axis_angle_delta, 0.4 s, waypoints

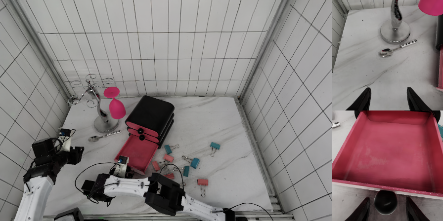R 232 128 35, 74 -24 -63, -31 -95 1, 52. L 294 349 155, 75 -7 -66, -9 -100 0, 54. Camera -115 -57 901, 65 -1 -76, -1 -100 0

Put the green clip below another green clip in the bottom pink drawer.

right position: -1.2 -0.4 0.3; rotation: -1.00 0.00 -0.02 3.3; gripper: 5.2
left position: 0.0 0.0 0.0; gripper: 5.5
